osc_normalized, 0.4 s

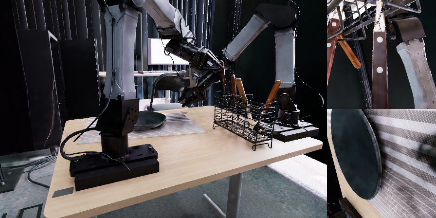R 272 -20 85, 7 78 -62, -8 -61 -78, 27. L 110 -72 237, -56 -71 -42, 69 -68 23, 14. Camera -423 365 249, 89 -38 -24, -39 -92 0

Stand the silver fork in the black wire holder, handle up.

[0.000, 0.000, 0.000, 0.000, 0.000, 0.000, 0.45, -0.002, -0.013, -0.085, 0.008, 0.006, 0.009, 1.00]
